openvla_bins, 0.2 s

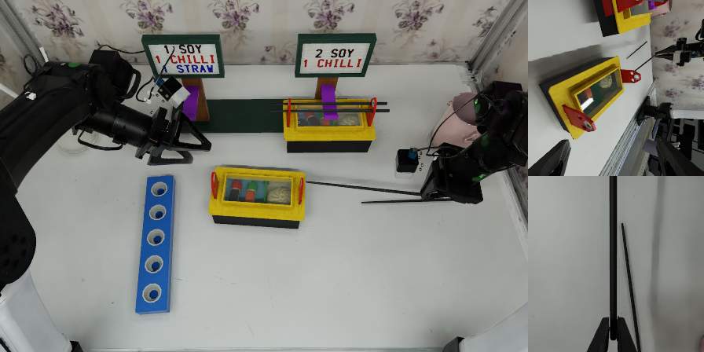R 312 31 692, -27 44 85, 12 -87 49, 6. L -126 -44 657, 84 33 44, 52 -22 -82, 80. Camera 717, 0 -49 -87

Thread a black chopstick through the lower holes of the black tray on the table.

127 128 129 129 127 127 0 128 128 128 128 128 128 245
